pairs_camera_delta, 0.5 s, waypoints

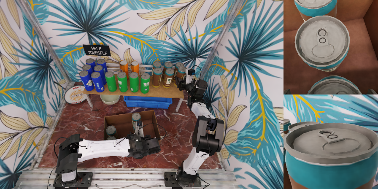R 255 -118 884, -37 -71 59, 93 -27 25, 56. L -18 246 778, -2 -7 100, 100 4 3, 81. Camera 896, 2 -63 -78

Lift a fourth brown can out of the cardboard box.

R: position x=-1 y=+20 z=+23 rotation rx=-0.3 ry=-0.4 rz=-0.1 grip=-12 | L: position x=+5 y=+1 z=+1 rotation rx=-0.1 ry=+1.0 rz=-0.8 grip=-37
